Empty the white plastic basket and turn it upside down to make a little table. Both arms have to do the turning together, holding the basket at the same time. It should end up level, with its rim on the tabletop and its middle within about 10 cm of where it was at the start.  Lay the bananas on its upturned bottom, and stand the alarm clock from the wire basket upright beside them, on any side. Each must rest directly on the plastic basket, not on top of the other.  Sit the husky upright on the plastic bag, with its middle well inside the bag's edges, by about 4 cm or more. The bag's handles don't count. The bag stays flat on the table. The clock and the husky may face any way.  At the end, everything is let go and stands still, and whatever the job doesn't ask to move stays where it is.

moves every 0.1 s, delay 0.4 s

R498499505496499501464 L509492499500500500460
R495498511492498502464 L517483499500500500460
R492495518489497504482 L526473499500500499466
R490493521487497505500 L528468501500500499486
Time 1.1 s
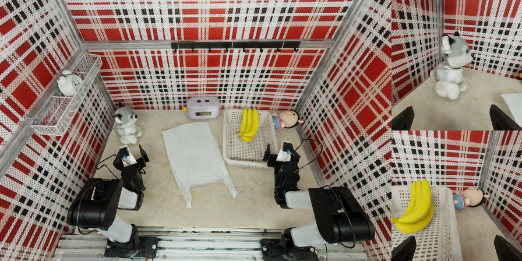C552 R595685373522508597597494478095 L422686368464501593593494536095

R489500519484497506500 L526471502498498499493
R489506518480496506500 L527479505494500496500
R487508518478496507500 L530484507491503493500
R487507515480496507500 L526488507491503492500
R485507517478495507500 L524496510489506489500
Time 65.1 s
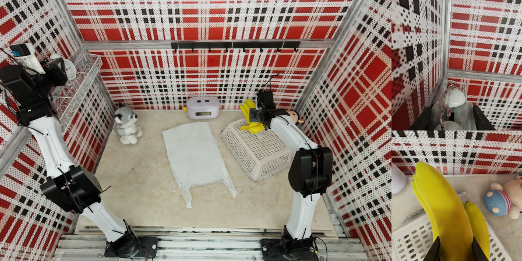C552 R575680417510571570600494492035 L374591401494487599600492505052

R501510491496499500500 L496495496
R500501485496499500500 L496496496
R499492479496499500500 L496496496
R498478472496499500500 L496496496
R498468466496499500500 L496496496
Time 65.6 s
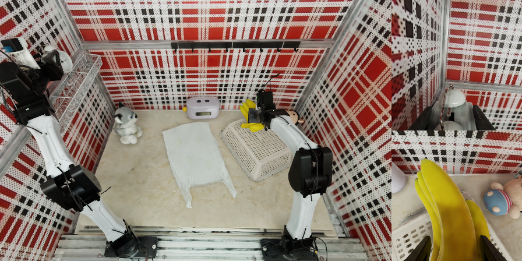C552 R575680417510571569600494492059 L374587401495481598600491503052

R502465463496500500536 L496496496
R506465462497501500536 L496496496
R514468463498501500519 L496496496
R520470462499501500500 L498497497
R524476463500501500500 L499497498
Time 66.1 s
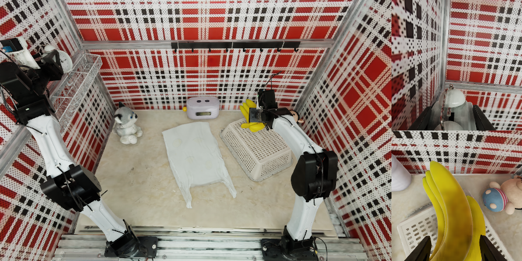C552 R574672411508571570600494494077 L374587401495481598600491503052

R528482462499501500500 L501498499
R529486464498500500500 L501498499
R527487465498499500500 L501498499
R525486465499499501500
R524486465499498501500 L500498499
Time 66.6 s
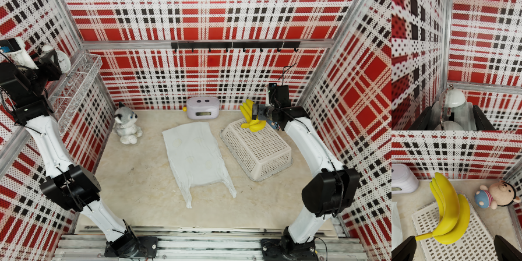C552 R579655400508566575600496492094 L373586400495481598600491504052

R524486465499498501500 L500498499
R523486466499498501500 L501498499
R522488466498498501500
R521489467498497501500
R513498475496497501500
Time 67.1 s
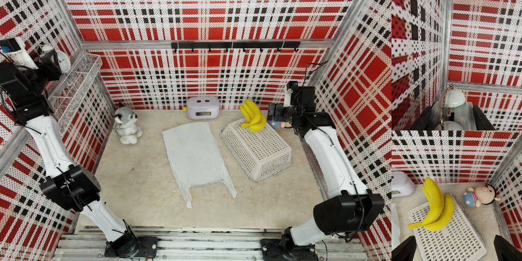C552 R590642389509560580600497490094 L373586400495480598600492504052

R510498477497497501500
R508498479497497501500
R510495479498497502500
R510493479
R506493482499498501500
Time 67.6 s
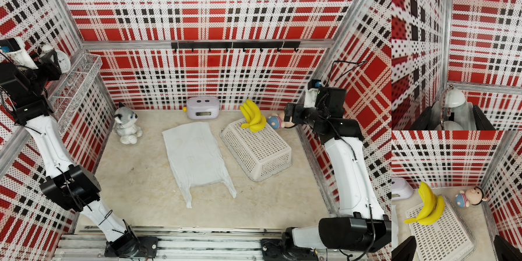C552 R598634381509556582600498490094 L373586400495480598600492504052

R503496484498498501500
R501501487497498501500
R503501488497498502500
R503501489497498502500
R504500488498499501500
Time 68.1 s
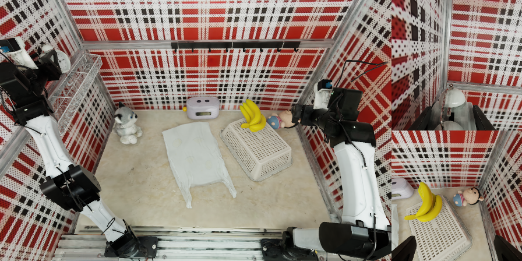C552 R602630376508554584600499491094 L373586400495480598600492504052

R503499487
R502500487
R502501489
R501502491498499502500
R500504492498499502500
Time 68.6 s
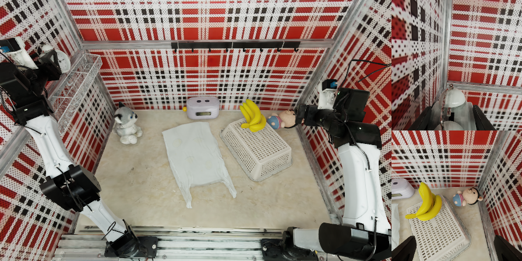C552 R604628374508554584600500491094 L373586400495480598600492504052

R500505492497499501500
R499505493497499501500
R500506493497499501500
R500506493497499501500
R500506493497499501500
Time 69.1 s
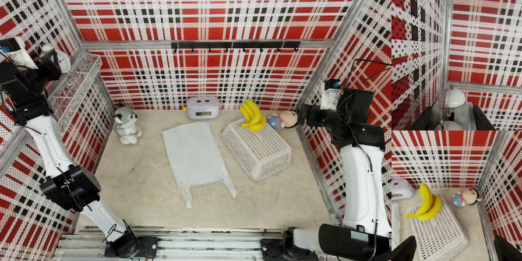C552 R604627373507553584600500491094 L373586400495480598600492504052

R500506493497499501500
R500506493497499502500
R500505494497500501500
R499505496
R499504497
R499504497
R499503498
R499503498
